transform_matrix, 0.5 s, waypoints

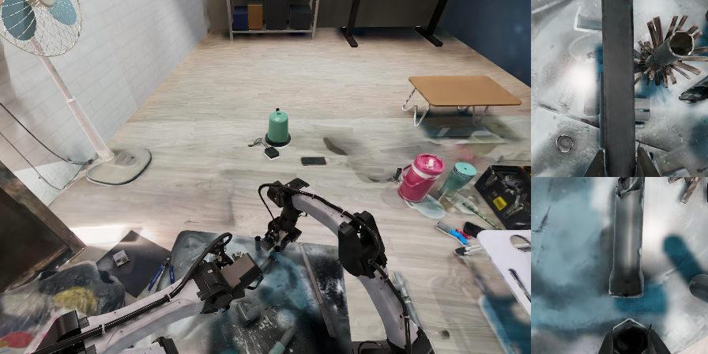R 331 1 41, -31 26 -92, 66 76 -1, 23. L 186 165 98, 42 8 -91, 20 -98 1, 21. Camera -84 55 848, 68 -2 -73, -3 -100 0
right matrix: -0.688 0.655 -0.311 0.331 0.603 0.755 0.257 0.001 0.403 -0.011 -0.915 0.041; gripper: 0.023
left matrix: 0.886 0.203 0.418 0.186 0.187 -0.979 0.080 0.165 0.425 0.007 -0.905 0.098; gripper: 0.021

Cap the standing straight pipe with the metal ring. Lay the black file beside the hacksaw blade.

right matrix: -0.506 0.836 -0.213 0.341 0.750 0.548 0.370 0.031 0.426 0.028 -0.904 0.115; gripper: 0.000
left matrix: 0.885 0.203 0.418 0.186 0.187 -0.979 0.080 0.165 0.425 0.008 -0.905 0.098; gripper: 0.000
